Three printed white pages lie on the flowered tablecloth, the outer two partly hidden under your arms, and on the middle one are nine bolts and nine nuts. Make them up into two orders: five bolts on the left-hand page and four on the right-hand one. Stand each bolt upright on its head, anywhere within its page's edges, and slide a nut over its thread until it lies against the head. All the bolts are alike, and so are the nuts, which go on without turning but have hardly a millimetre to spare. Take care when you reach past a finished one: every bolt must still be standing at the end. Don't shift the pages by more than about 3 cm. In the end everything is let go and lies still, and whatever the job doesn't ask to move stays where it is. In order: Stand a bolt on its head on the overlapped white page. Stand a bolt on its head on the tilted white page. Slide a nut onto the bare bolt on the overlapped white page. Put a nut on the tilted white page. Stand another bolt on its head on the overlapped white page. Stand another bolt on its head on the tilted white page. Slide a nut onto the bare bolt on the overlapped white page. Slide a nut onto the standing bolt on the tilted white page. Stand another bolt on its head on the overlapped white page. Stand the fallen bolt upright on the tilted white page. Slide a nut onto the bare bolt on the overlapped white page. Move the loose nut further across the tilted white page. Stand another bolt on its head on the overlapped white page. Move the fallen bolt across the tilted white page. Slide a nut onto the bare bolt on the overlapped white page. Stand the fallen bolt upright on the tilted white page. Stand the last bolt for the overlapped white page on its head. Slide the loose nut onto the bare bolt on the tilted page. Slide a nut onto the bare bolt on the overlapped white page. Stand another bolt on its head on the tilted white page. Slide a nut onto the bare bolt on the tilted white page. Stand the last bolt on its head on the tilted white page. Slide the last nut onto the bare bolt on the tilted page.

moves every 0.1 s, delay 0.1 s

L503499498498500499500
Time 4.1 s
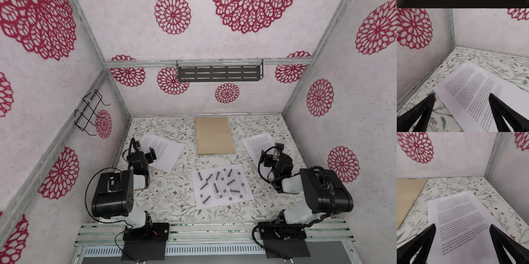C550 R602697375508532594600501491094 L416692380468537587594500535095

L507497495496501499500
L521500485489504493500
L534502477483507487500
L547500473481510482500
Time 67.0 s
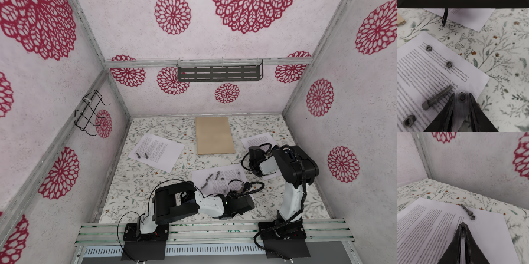C550 R612706372581525552554501416007 L557716321545572552575501434025

hold
L500500499499500500475
L500501499499500500475
L500500499499501500489
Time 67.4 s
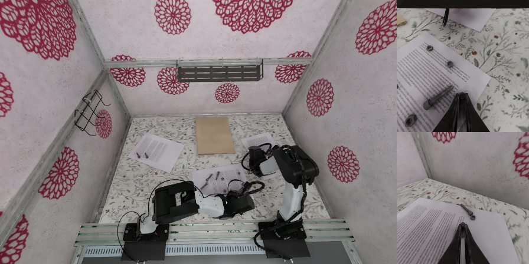C550 R612706372581525552554501416007 L557716322545572553575501434012

L500500499499501500489
L501500498499501500489
L498496499
L496491499499500502490
R500499500500500500519 L482476504498498505490
R499499500500500500519 L467463509497496508490
R497496496497501499522 L449449520496492508490
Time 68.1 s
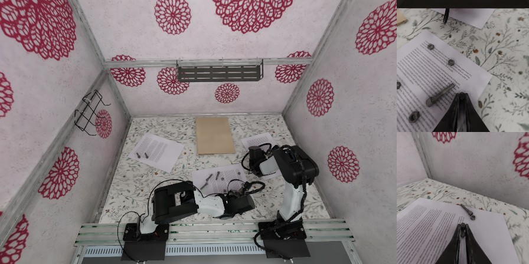C550 R612706372581525552554501416017 L554715321541575552575504434012

R496492493495501498508 L438442533495487505490
R478490488487487503500 L427452541494485505490
R458490486480473509500 L420469541493485506490
R441495480476460512500 L416484538492487507490
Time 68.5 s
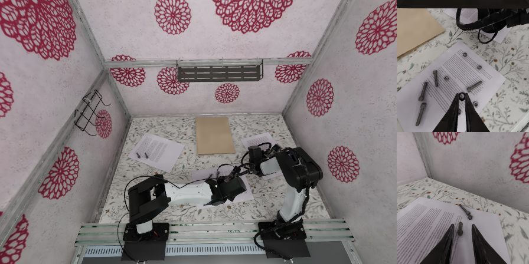C550 R610702370579527555557498418031 L537698333531578554583504445012

R434505476472453512500 L418490536492488506490
R431515472471450509500 L421490536492490504490
R429519471472448507500 L424490537492491503490
R427519471476446506500 L425491537492491502490
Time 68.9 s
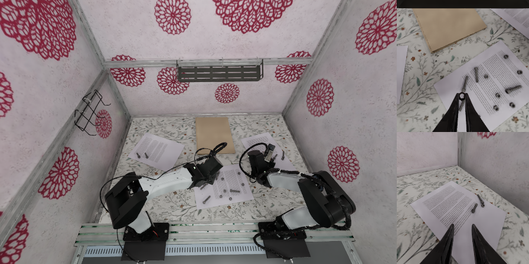C550 R592696364547545576587495450031 L509695349517584551592505462012

R426518471480445506500 L425494536492492501490
R426520470483444505500 L426495535493492500490
R424520469486442505500 L428493536494492498490
R431524473491445505500 L431491538495492497490
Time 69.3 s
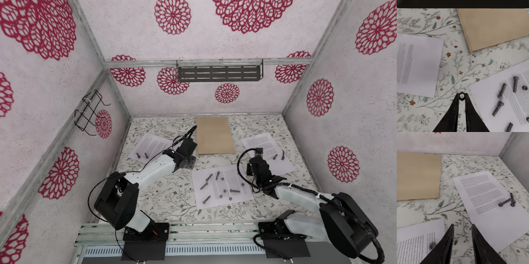C550 R573698358503558581600496499031 L481695363506589545598504478012

R437524478496449507500 L432489542496491496490
R458524485497465506500 L432495543496491495490
R476522490497479504500 L430500541495491495490
R486510497500489504500 L429502539495490494490
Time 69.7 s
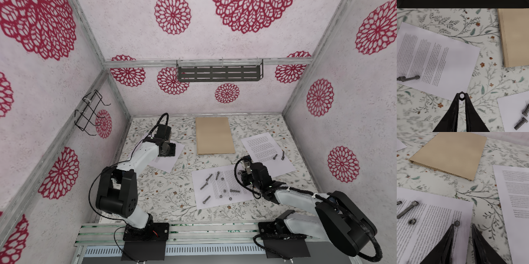C550 R560708351471566569592499538031 L455694377502591540600500496012

R490502500501493504500 L429501540497490494490
R490498501501494505500 L437502533499491495490
R491498501501495504500 L444504526500492495490
R492499500500496504500 L464505512500496496490
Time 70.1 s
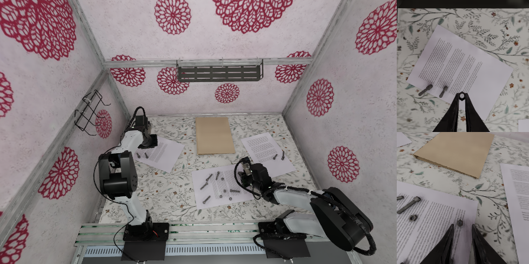C550 R559710351468566568591500542031 L428697390499593536599496514012

R492500499500496503500 L479504504501498497490
R494501499499497503500 L490505496499500500490
R496501499 L494507493497500502490
L495510491496500502490
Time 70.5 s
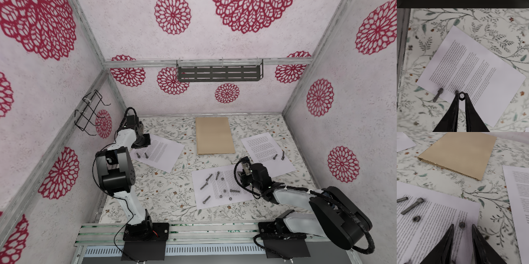C550 R557710351465565568590502544031 L420699391499594535598494519012

L495513489495500503490
L495511490496500502490
L497509492497501502490
L498506494
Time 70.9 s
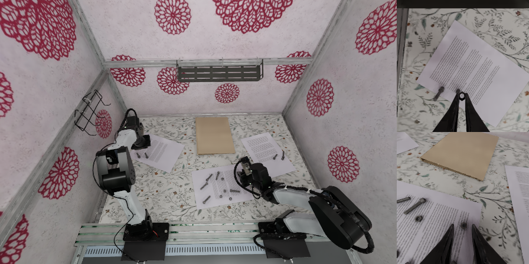C550 R557710351464565567589503545031 L419701389497595532598496520012

L498505495
L498505495
L498504496
L499503497
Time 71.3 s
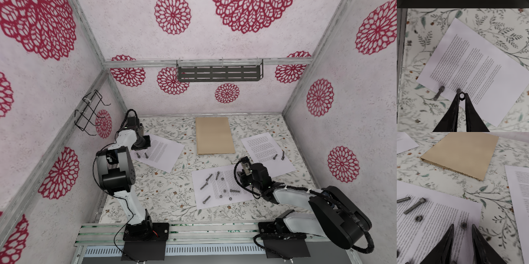C550 R557710351464565567589503545031 L419702389497595531598497519012

hold
hold
hold
hold
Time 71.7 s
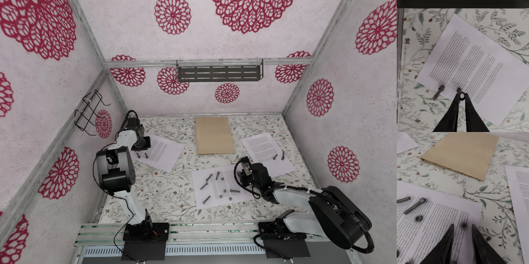C550 R557710351464565567589503545031 L419703388497595530598498518012

L499498501
hold
hold
L499498501
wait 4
R501505501498502499500 L499502496498499500490
R502510503496504499500 L498505491496499501490
R501513504495504498500 L497507488495498502490
R500510506496503498500 L498508486494498502490
R497503508 L499506488494499501490
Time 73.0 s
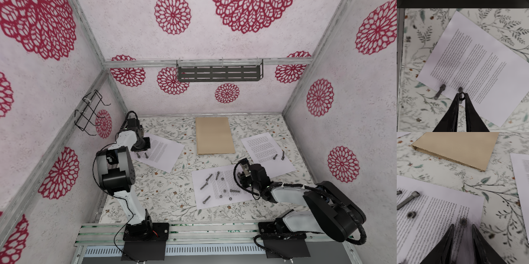C550 R558715350467570563590504544031 L418704386495596528598499519012

R496499509500501499500 L500504490495499500490
R498499506 L501502492496500500490
R498499504 L501502493497500500490
R499499503 L501502494
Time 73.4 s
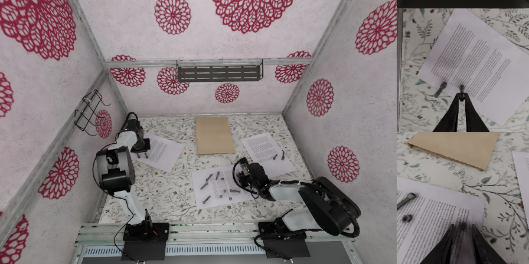C550 R557716351467571563590504543031 L418705385494596526598501519012

R499499503 L501502494
R499498503 L501501495
R499498503 L501500496
R499499502 L501500496
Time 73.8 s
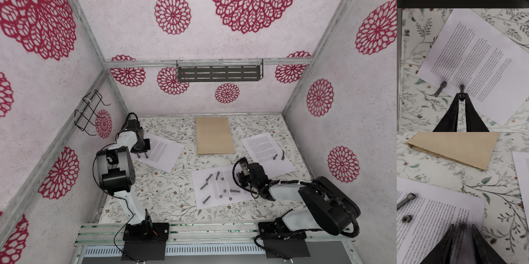C550 R557716351467571563590503543031 L418705384494597525598501519012

R500499502 L501500497
hold
hold
hold
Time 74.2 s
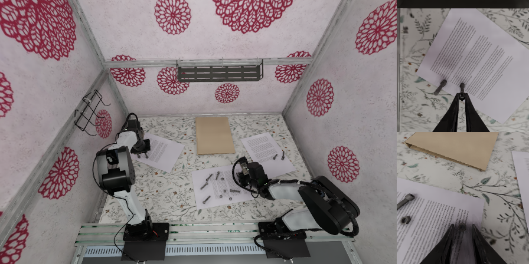C550 R557716352468571562590503543031 L418706383494597524598501519012

hold
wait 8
R499499500501500501468 L500500498499500500490
R499499500501500501468 L501500496498500499490
R500499500500500501488 L501501494497500499490
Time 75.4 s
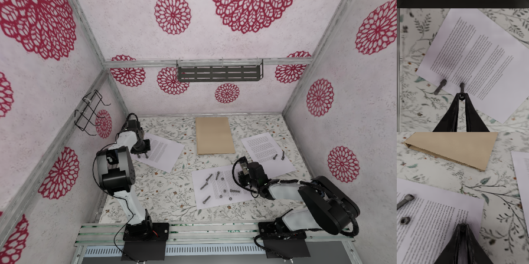C550 R557716352469571563591503542012 L418706383494597523598501519012

R500499500500500500488 L502501494497500499490
R499499500501500500488 L502500496
L501500497
hold
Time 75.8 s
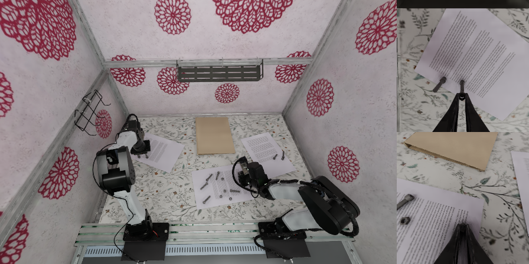C550 R557716352469571563591503542012 L419706381495598521598501519012

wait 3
R502497497498500500490 L500497503509500501490
R504494494496500499490 L499495507518500503490
R510484490491502496490 L499493509527500505490
R515477488487503494490 L498492512531500506490
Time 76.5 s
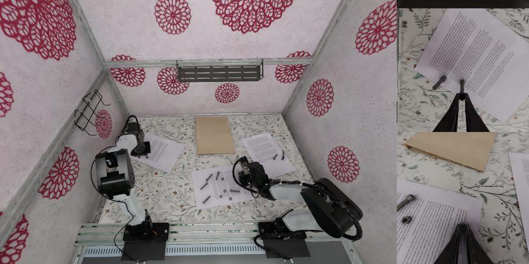C550 R558714351469572563591503542012 L419706380494596528598501520012

R524464498484508494490 L497492516534501506490
R535461505482512494490 L496492518536501506490
R549469518479515496490 L497495517533500506490
R557476526478515498490 L497497514530500505490
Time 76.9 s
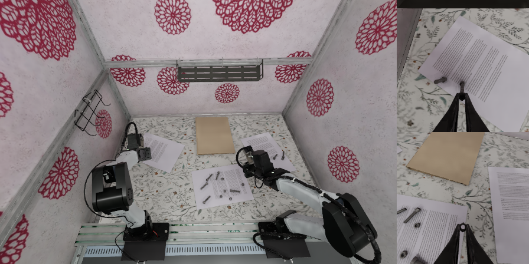C550 R564697358477575562595503532012 L419705379488584553598501520012

R564492532476516499490 L498502512519500503490
R564502533475515501490 L499507509511501501490
R564509533477515504490 L499511508505501500490
R565511533479516505490 L499516508504501500490
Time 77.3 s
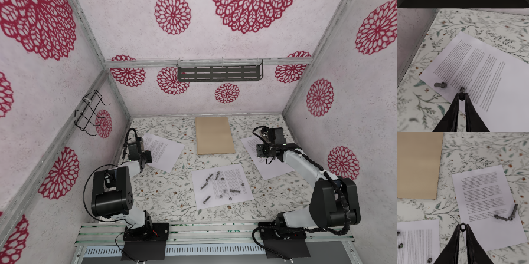C550 R587690374492584554600505506012 L419705380485573567598501520012

R559514526483514506490 L499519507
R551517518486512506490 L499518507
R531518501489506506490 L499517506
R516518491491502505490 L499514505502500500490
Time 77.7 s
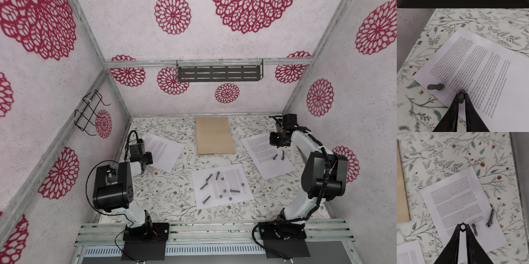C550 R608692387499590545599508486012 L418711381485573566598501520012

R505518484490500503490 L499508506
R502519482489499501490 L499502507503500500490
R502522480488499500490 L499501507504501500517
R503522478488500499490 L499501507504501500517
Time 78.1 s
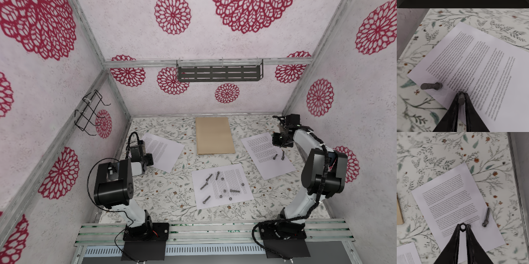C550 R611695386499591541598509483012 L419713381486574566598501520013

R503519480489500500490 L499501507503501500514
R502518481490499500490 L499502506
R501516483491499501490 L500499499
R500516484491499501490 L501494493501500500500
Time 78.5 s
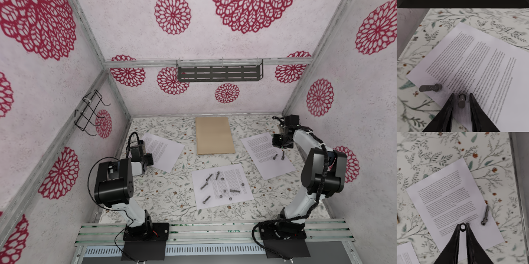C550 R612696384501592539598507482012 L418714381485573566598501520027

R500515485492499502490 L506484474498500499500
R500516485492499502490 L509473459496500499500
R500513486493499502490 L525471452489505498500
R499509490495499501490 L539480450481510496500
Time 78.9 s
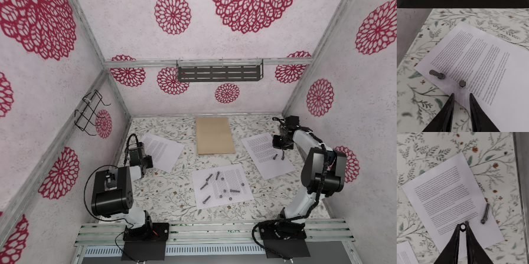C550 R613698382501594535598506482012 L420708374485573566598501520027

R498503496 L559495454471516495500
L573499458467520495500
L580497464467521497500
L580497464467520499500
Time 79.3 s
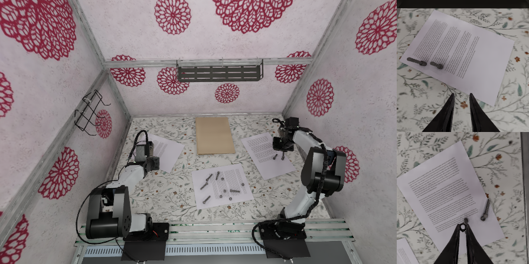C550 R613700380500595532598506482012 L439703366499585553600500501027

L578502463465520503500
L575505462464520506500
L573504461465520509500
L571503461466520512500
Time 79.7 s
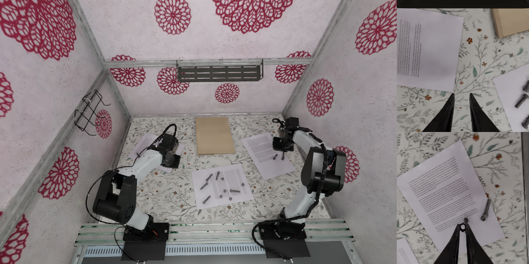C550 R613700380500595531598506482012 L469703360508596526597499474027

L567504461468519514500
L562505462469519517500
L553507463472517518500
L547508466474516519500
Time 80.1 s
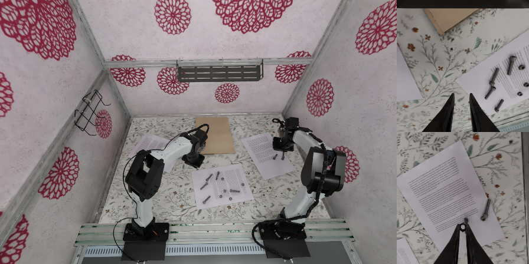C550 R613700380500595531598506482012 L498705356502600502587499451027

L538513469478514518500
L532517473481513517500
L516517476486509514500
L504514480489506511500
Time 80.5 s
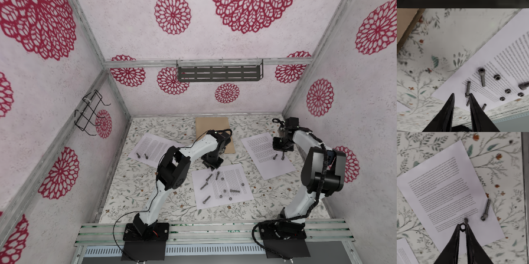C550 R613700380500595531598506482012 L518712353492599489578499438027

L492504481492502509500
L490497484493501507500
L489495485494501507500
L489495486494501506500
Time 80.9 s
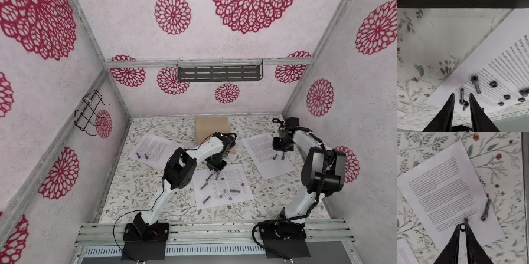C550 R613700380500595531598506482012 L520716351488598486576500435027

L489496486494501506500
L489497486494501506500
L489497487495500506500
L491498490495500505500
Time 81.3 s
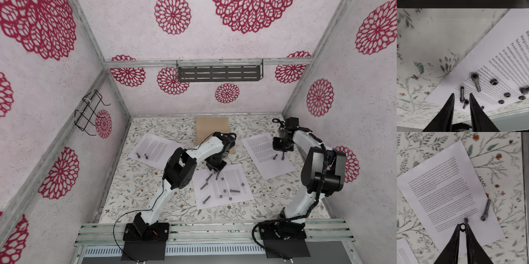C550 R613700380500595531598506482012 L519715350487598484576500435027

L493499492496500504500
L496500494498500503500
L497501496
L499501497
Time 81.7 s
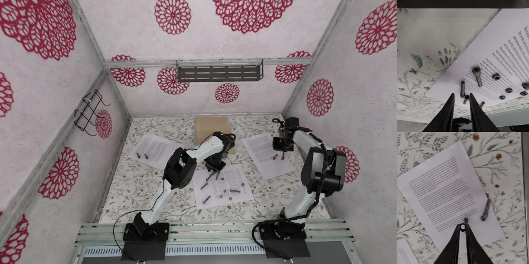C550 R613700380500595531598506482012 L517715348483597481576501435027

L499501498
hold
hold
hold
hold
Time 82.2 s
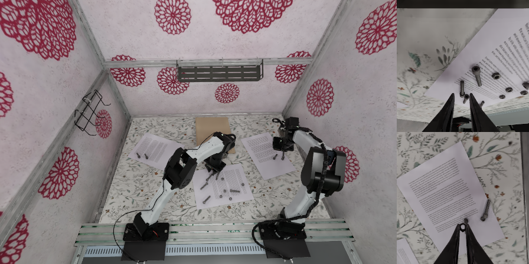C550 R613700380500595532598506482012 L517715348483597481576501435027

hold
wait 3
R501503495498500499490 L502503502499499500500
R503506491496501498490 L503507503499498501500
R503508488495501498490 L503511503
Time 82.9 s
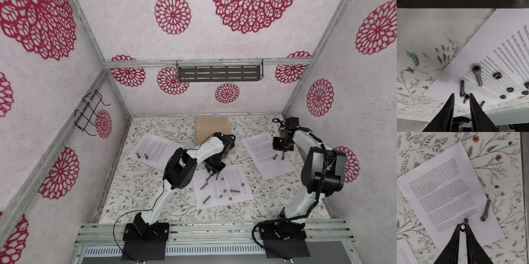C550 R613700380500595532598506482012 L517715347482596480576501435027

R503510485494501498490 L502514503498498502500
R501511484493501499490 L502511503
R500512484493501500490 L503508503
R499512484493501500490 L502503503
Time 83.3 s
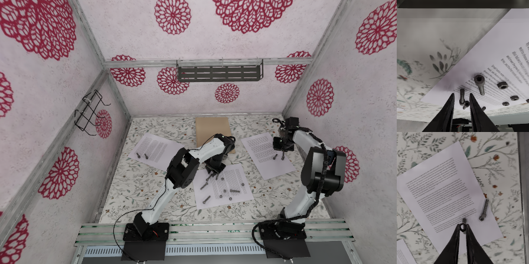C550 R613700380502595531598504481012 L517720348480596478577501436027

R499511485494500500490 L502500503
R499510485494500500490 L502500503
R499510486494500500490 L502500503
R499510486494500500490 L502500503
R499509487495500500490 L502500503
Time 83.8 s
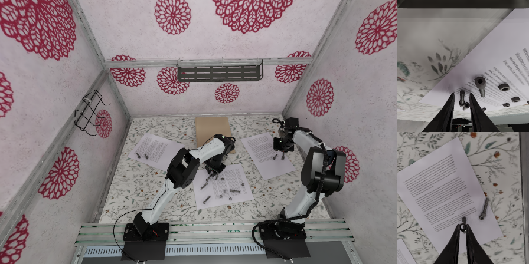C550 R613701379502596529598504481012 L517720348480596478577501436027

R499506491497500500490 L501500503
R499502496 L500501502
hold
R501498501
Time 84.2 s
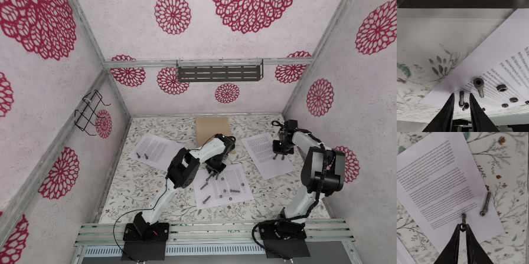C550 R613703376502597525598503481012 L517720348481596478577501436027

R500498501
R500498501
R500498502
R500498502
R500498501
R500498501
R500498501
R500498501
R500498501
R500498501
R500498501
R500498501
R501498501
R500498501
R500498501
R500498501 L500500500499500501473
R500498501 L500500499499500501473
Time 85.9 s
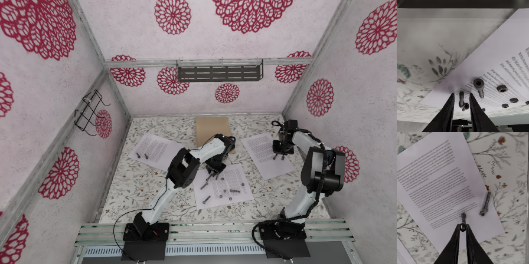C550 R613703376502597525598503481012 L518720348481596478577501436019

R500498501 L499500499499500501490
L498500497499500501495
L498500498499500501495
L498500498499500501495
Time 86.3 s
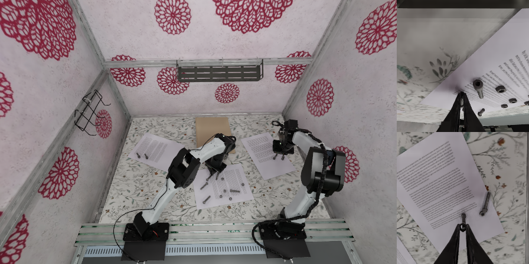C550 R613703376502597526598503481012 L518720349481596479577501436007

R501500500 L498500498
R502500500499501499490 L499501499
hold
hold
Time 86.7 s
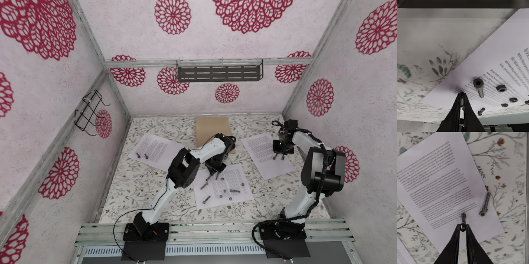C550 R613703376502597526598503481012 L518720348480596478577501436007

hold
hold
hold
hold
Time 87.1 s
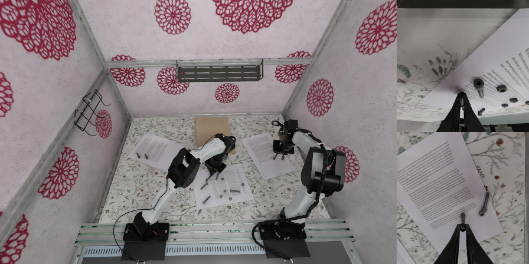C550 R614703376503597526598502481012 L517720348480595478577501436007

hold
hold
hold
R499502499
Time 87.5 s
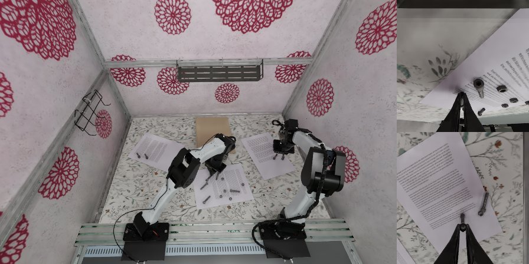C550 R614702376503597526598502481012 L517720348480595478577501436007

R499502499
R499503497
R499504495498500501490
R499504493497500501490
R498504492496500501490
R498504494497500501490
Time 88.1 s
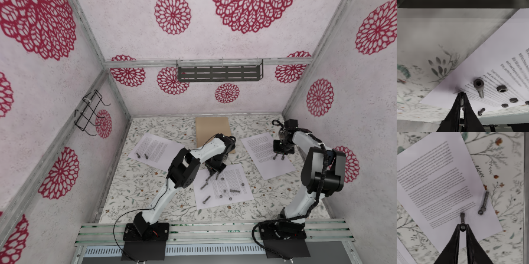C550 R614702375503597524598502480012 L517720348480595478577501436007

R498503496
R499503497
R499503498
R499503498
R499503498
R499503498
R499503498
R499503498
R499503498
R499503498
R499503498
R499502498
R499502499
